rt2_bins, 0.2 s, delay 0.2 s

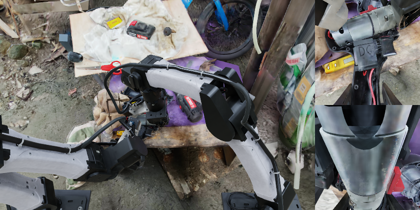R 296 -7 38, 1 -20 -98, 100 4 0, 46. L 193 86 30, 65 -21 -73, -34 -94 -3, 43. Camera -117 -1 730, 56 1 -83, 2 -100 0

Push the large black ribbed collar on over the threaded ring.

0 129 127 128 127 129 127 84 129 129 128 128 128 129 72
